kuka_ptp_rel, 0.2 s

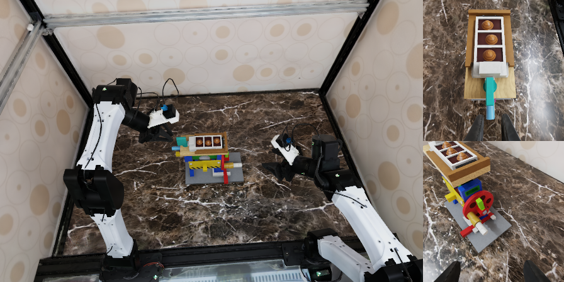R joints 6 55 41 -25 -36 -26, 272 -178 200, 56 65 -51, 75 -66 0, 61. L joints -6 112 117 -93 44 86, 348 153 254, -4 -69 -72, -100 4 2, 19. Camera -113 46 927, 54 -4 -84, -7 -100 0

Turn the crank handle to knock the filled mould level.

R: GRIP(62.1)
L: PTP_REL {A1 0.07, A2 -0.04, A3 0.12, A4 -0.13, A5 0.01, A6 0.11}
L: GRIP(18.9)
